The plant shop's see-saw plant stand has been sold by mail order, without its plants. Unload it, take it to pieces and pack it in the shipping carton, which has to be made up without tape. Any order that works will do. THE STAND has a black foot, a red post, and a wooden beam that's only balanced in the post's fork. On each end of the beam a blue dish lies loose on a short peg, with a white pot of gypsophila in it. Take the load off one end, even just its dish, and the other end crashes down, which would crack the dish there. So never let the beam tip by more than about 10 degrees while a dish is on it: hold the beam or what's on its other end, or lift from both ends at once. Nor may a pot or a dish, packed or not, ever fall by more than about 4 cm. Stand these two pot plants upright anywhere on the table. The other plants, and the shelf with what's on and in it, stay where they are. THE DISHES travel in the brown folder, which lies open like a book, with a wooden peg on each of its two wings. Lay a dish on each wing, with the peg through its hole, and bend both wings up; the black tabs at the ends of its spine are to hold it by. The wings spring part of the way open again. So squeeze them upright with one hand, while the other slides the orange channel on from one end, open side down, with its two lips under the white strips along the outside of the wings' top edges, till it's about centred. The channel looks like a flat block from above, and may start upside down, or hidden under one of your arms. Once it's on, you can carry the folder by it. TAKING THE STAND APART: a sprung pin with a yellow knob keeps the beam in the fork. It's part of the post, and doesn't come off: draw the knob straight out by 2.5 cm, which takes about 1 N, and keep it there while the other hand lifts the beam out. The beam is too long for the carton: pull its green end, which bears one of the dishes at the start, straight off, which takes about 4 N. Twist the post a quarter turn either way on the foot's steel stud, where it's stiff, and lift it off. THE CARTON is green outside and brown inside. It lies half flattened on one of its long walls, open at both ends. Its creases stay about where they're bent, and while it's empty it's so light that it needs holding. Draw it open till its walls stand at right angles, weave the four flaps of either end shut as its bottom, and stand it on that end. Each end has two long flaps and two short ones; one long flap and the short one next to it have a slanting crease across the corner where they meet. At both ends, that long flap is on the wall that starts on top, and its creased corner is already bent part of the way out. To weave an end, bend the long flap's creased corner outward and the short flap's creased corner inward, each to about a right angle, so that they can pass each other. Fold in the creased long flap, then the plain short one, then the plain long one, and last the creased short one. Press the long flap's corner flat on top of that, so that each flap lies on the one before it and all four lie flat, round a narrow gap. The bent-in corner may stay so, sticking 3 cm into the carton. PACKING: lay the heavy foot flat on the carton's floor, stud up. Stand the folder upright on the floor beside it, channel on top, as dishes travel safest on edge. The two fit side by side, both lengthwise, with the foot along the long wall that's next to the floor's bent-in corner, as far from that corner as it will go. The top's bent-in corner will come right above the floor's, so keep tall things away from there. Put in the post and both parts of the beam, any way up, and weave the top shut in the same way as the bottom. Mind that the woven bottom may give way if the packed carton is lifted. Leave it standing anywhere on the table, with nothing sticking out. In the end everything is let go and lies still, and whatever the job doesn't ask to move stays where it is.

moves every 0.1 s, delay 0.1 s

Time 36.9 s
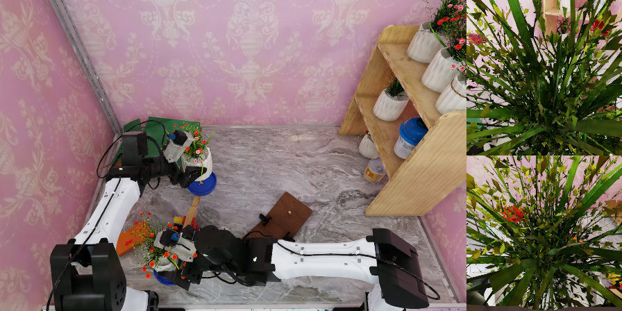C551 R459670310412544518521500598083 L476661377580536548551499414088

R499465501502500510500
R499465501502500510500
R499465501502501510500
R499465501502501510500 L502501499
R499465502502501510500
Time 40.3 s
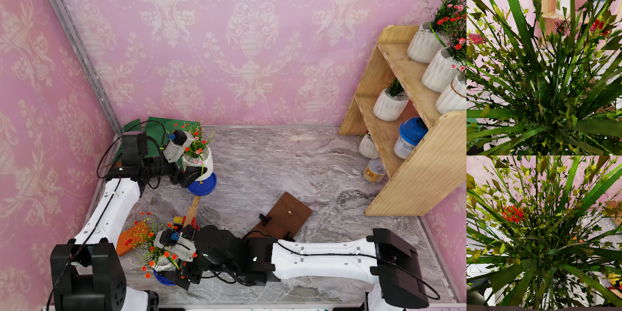C551 R459670310412544519521500598083 L476660377582534547550500413088

R500466501502500510500
R499466501502500510500
R499466501502501510500
R499466501502501510500
R500466502502501510500
R500466501502501510500
R500466501502500510500
R499466501502500510500
R500466502502501510500
R500466501502501510500
R500466501502501510500
R500466502502501510500
R499466501502501510500
R499466501502500510500
R499466501502500510500
R499466501502500510500
R500466501502501510500
R499466501502501510500
R499468501502501510500
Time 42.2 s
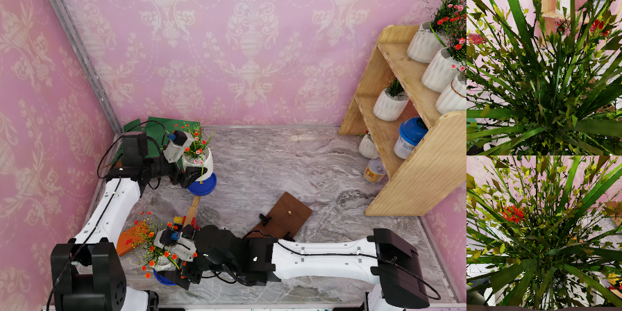C551 R459668310411543519521500598083 L476660377582534547550499413088

R499472501502501509500
R499474501501500508500
R499475501501500507500
R499476501501500507500
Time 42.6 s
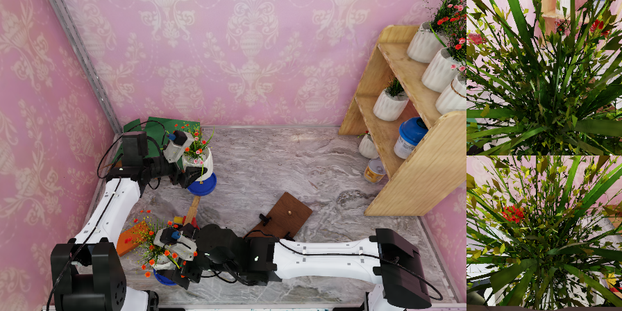C551 R459667310411541519521500598083 L476660377582534547550499413088

R499476501501501507500
R499476500501500507500
R499476501501500507500
R500476501501501507500
R499476501501500507500
R499476500501500507500
R499476501501501507500
R499476500501500507500
R499476501501501507500
R500476501501501507500
R514476506501505507500 L496497501500494500500
R528477511502510507500 L491494501500489500500
R542479514501513507500 L487491501501485501500
R534483513501512506500 L488486501503486501500
R533487515500513505500 L485483502504485502500
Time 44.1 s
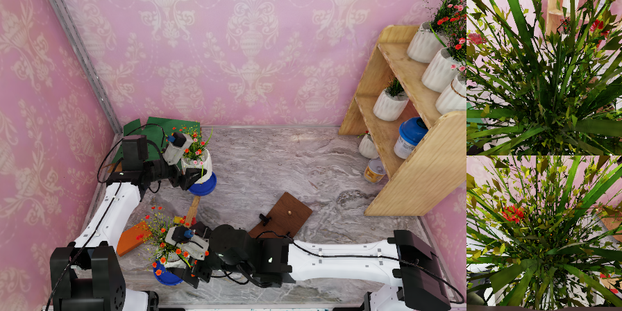C551 R468663311411539525527499596083 L475662377578535552557496418088

R535492518500515505500 L481486504504483502500
R544498520500517503500 L477490504503481502500
R535496517500515503500 L480491504503484502500
R534493518500515504500 L476492505504483502500
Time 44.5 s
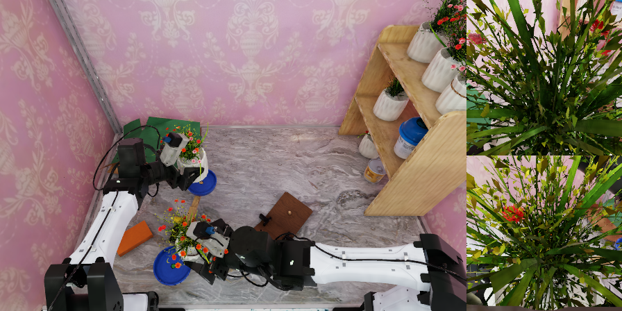C551 R479662315414538535538498593083 L471661376570536561567496426088

R537495518500516504500 L473494505504482502500
R546501520499517502500 L469496504504480502500
R537501517499515502500 L474493504504483502500
R537500518499515502500 L472493505505483502500
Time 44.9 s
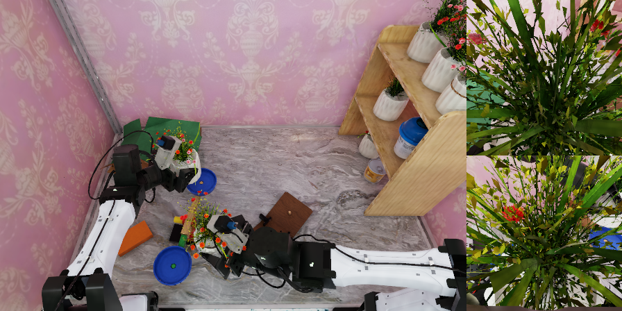C551 R489660319419536546549499587083 L465663376561537570576495436088

R540503517499516501500 L469495505506482502500
R547508519499517500500 L464499505506479502500
R538507516499515500500 L471495505506483502500
R538507517499515500500 L469494506506483503500
